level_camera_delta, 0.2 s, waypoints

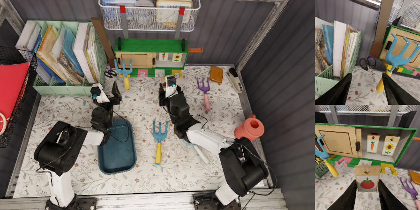R 77 697 466, -21 17 96, 97 -3 22, 43. L -191 733 477, -6 -11 99, 96 -27 3, 69. Camera 908, 5 89 46, 100 -5 0

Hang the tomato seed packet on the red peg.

R499470518512497505457 L500500500500500500501
